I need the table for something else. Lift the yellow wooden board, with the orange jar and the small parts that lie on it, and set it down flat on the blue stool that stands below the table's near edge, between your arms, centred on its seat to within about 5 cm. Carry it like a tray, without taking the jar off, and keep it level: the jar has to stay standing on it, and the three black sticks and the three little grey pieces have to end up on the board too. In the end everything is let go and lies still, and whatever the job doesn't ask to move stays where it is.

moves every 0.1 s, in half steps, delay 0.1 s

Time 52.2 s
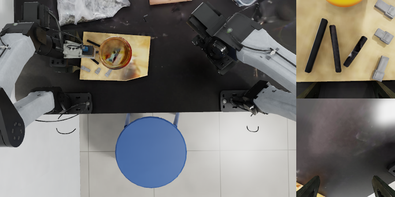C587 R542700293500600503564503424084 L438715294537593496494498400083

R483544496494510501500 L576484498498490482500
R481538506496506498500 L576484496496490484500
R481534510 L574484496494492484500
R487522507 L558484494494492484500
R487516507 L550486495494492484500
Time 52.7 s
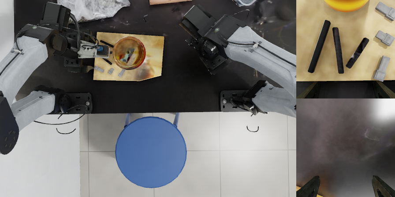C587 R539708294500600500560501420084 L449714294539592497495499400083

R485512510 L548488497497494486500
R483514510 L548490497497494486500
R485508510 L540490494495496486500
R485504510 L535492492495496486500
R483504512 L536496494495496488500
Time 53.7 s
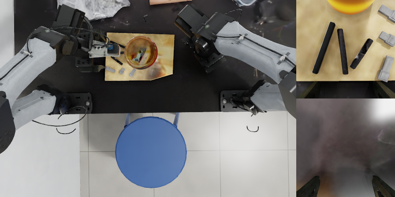C587 R537714296502600498560497420084 L457715295543590499499500400083

R479490514507500505500 L519498490495500492500
R481490514504500504500 L517498490495500492500
R483490514504500504500 L517498490495500492500
R483490514504500504500 L517498490495502492500
R483490514504500504500 L517498490495502492500
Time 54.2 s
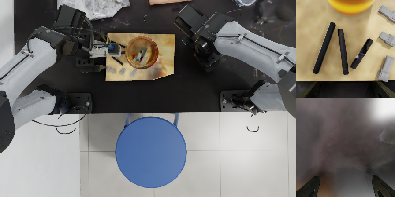C587 R536714296501600498560498420084 L458715295543590499499500400083

R483490514504500504500 L517498490495500492500
R483490514504500504500 L517498490495502492500
R485492512 L517498490495502492500
R491494507 L517498490495502492500
R494498503 L517498490495502492500
R496498502 L517498490495502492500
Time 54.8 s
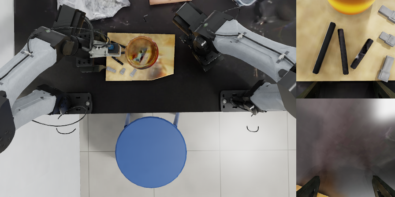C587 R535713297500600500560500420084 L458715295544590499499500400083

R496498502 L513498491495500494500
R496498502 L509498491496500496500
R496498502 L505498491
R496498502 L505498493
L505498493
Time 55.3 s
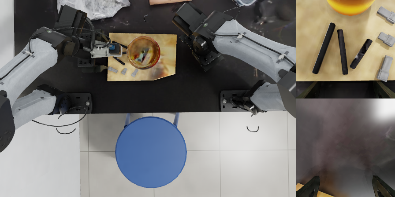C587 R534713297500600500560500420084 L459715295545589499499499400083

L505498493
L505498493
L503498494
L503498494
L503500494
L503498494
L503500494
L503500494
L503498494
L501500494
L501500494
R498504502 L505500493498486498500
R496506504 L507500491496468500500
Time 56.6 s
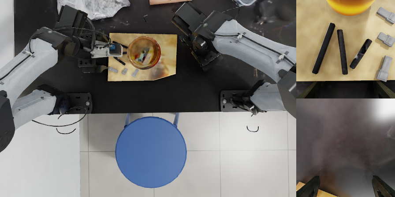C587 R534713297500600500560500420084 L460715295546589499500499400083

R496508504 L507500489496454502500
R496506502 L501500490495444507500
R494506503 L499500492493440509500
R494504503 L497500494493436513500
R494502505 L497500494493434515500
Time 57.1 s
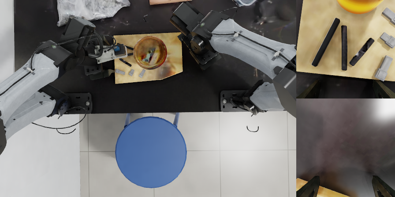C587 R533715298500600500560500420084 L463715291543590508523498403083

R496502504 L497498492495430515500
R501500508 L497496492496428517500
R501500510 L501492494493428515500
R501500514 L506490495493426513500
R504500518496498504500 L512486495493426511500
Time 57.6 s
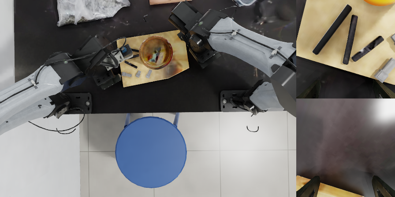C587 R533714301502600503559501419083 L465715285529594517552499415083

R502500518494496505500 L520484496493426509500
R500500518494496505500 L524484496493426509500
R498500520494496505500 L530484495495428507500
R496502521494494505500 L536484496496430504500
R492502521494494505500 L542484498498432504500
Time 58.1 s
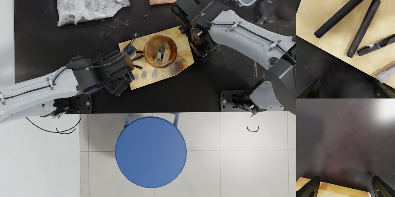C587 R534714305502600503558501419083 L468715279512598515577500436082

R488502521494494505500 L546484497498432502500
R484502522494492505500 L552486497500434500500
R480502522494488505500 L556486494500436498500
R476504521492480505500 L560488494502436498500
R472504519490474505500 L561488492504438496500
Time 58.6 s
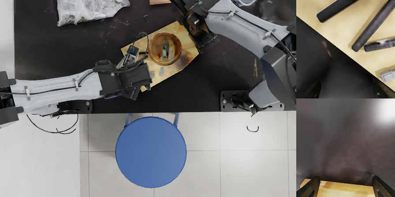C587 R531714313503600505560503420083 L475715271499600508595503469082

R469506515490462505500 L566488493505440493500
R465506512488452505500 L566490493507442493500
R500500500500500500500 L500500500500500500500
R500500500500500500500 L500500500500500500500
R507502491 L485500508502510502500
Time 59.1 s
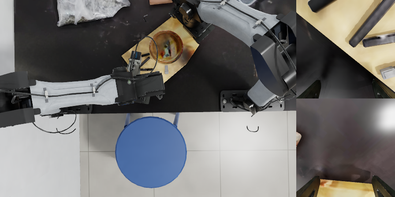C587 R527714319502600507568504427083 L480715266499600504598501483082

R505502489 L487498511504506504500
R505502489 L487498513504504504500
R506512483492500499500 L484498518508504503500
R510522477488502499500 L480496520510504503500
R499520474486494501500 L490496523512494503500
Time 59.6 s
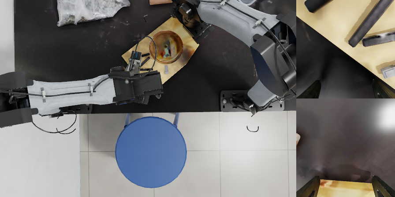C587 R527714319502600506568503427083 L480715266500600503598501482082

R489518469486488501500 L505496526516484502500
R479516476486476503500 L524496520518472502500
R472516481484464504500 L542496520522462502500
R466514485484454506500 L554496517526456501500
R462514484482446506500 L558498518528454501500
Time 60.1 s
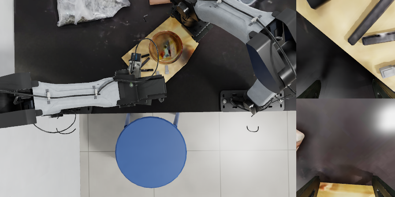C587 R525715321503600507574503432083 L484715264497600505600503494082

R462516480482442506500 L560498520530452499500
R461518476481438506500 L563500524532452499500
R500500500500500500500 L500500500500500500500
R500500500500500500500 L500500500500500500500
R503502494 L485500514
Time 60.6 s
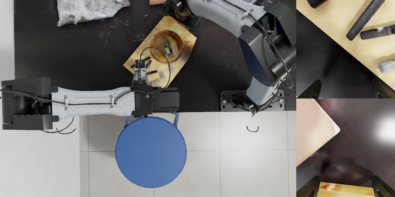C587 R522715324501600508584503447083 L488714260494600507600506506082

R503502492 L483500514
R505502491 L485500512
R505502491 L485500512
R505502491 L487500513
R505502491 L487500513
R507502487494500501500 L468482519502508504487
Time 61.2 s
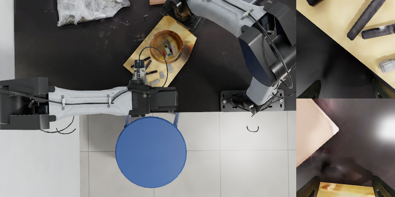C587 R521715324501600508584503446083 L488715260496600506600504505082

R510502483492502501500 L450466527502512502487
R512502481488506503500 L440454544502516500479
R514504478486508503500 L446446560506516495485
R515504474484508506500 L449452576506518495479
R515504470482508506500 L448460582506522497485
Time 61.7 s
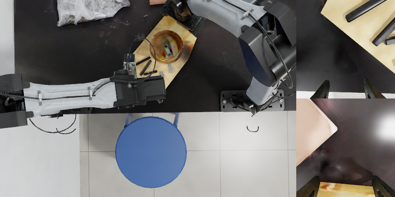C587 R522715324501600506583503444083 L478709265496600500600504500048

R515504472484508506500 L459470569508520499493
R517504470484508506500 L463474572508524499485
R517504468482508506500 L462478582508524499485
R517504468484506504500 L467480572508520501493
R513502471486504503500 L475484575508524499488
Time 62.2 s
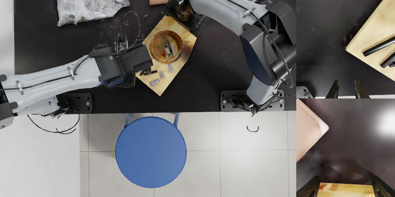C587 R522715322499600502581502441083 L472706278498600498600502493026

R513502473488504503500 L484486582508526499488
R513502475488502503500 L489486573508522499495
R513502475490502503500 L499494570508522499494
R513502475490502503500 L505498570510520497494
R513502475490502503500 L507496566512516499500
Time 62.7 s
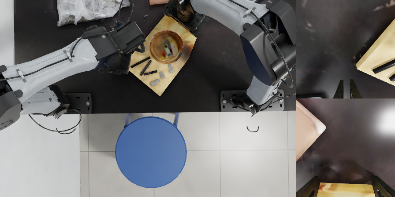C587 R523715322499600501580502441083 L469708287498600495599501484008

R512500477490502503500 L505500552512512499500
R512500477490502503500 L507504546512508499500
R512500477490502503500 L504506542512506501500
R512500477490502503500 L497502534510504503500
R512500477490502503500 L495500531510502503500
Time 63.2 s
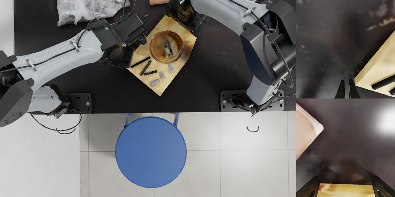C587 R523715322499600501580502440083 L471711290500600496598500479008

R508500479492500503500 L493504529510502503500
R505500485 L493508527509500505500
R501500492 L488512523509500505500
R501500492 L486514522507500507500
R501500492 L484508520507500507500
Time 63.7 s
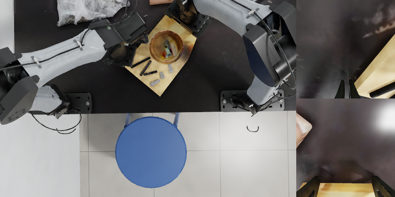C587 R524715320498600498579501439083 L472714292501600497598498478008

R501500494 L484504520507500507500
R499500494 L484500522509500505500
R499500494 L484498522509500505500
R499500494 L484498522509500505500
R499500494 L486496522509500505500
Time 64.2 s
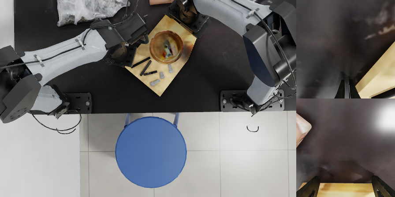C587 R524715320498600498579501439083 L472715292501600496598499478008

R499500494 L486496522509500505500
R499500494 L484496522509500505500
R499500494 L484496520509500505500
R500500496 L484496520509500505500
L486496522509500505500
L486496522509500505500
L486496522509500505500
L486496522509500505500
R489502489500494500500 L494490497509496505500
R480502478498490500500 L501486472509490505500
R473504469498480500500 L507484449509484505500
R470504465498474500500 L506482441508480503500
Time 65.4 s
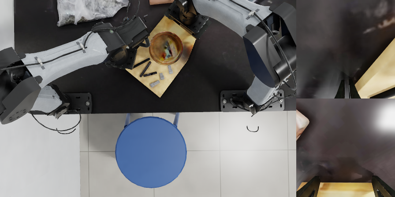C587 R524715318497600497580500441083 L473715288499600497598500479008

R479504474500478502500 L504482463508480501500
R484504480500478500500 L503484474508478501500
R484504482500480500500 L502486476508480501500
R482504482500478500500 L501488472508484501500
R484504484500480500500 L502488478508484499500
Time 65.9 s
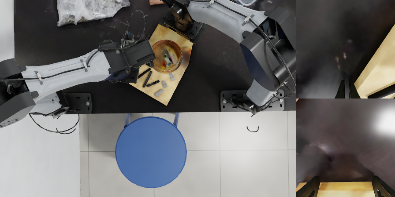C587 R520715314497600495588500452083 L475714277498600498599502487008

R487504487500486500500 L501488490508488499500
R489504489502488500500 L499488494506488499500
R489502489502490500500 L499490494506490499500
R489502489502488500500 L499492492506492499500
R487502489502488500500 L501492492508492499500
